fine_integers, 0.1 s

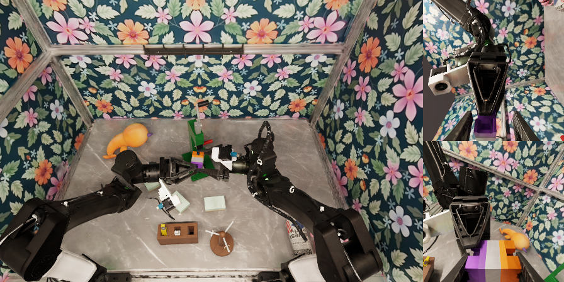R 282 -26 299, 13 99 0, 93 -12 34, 50. L 263 -1 282, 6 -100 6, 31 -4 -95, 46. Camera -125 -60 885, 64 0 -77, -1 -100 -1
28180,-2635,29947,-11418,-14182,-15526,4960,26330,-122,28170,2577,19697,-20747,4627

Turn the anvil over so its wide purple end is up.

28181,-2635,29970,-11394,-14201,-15512,3894,26853,-252,29045,2556,19467,-20747,4646
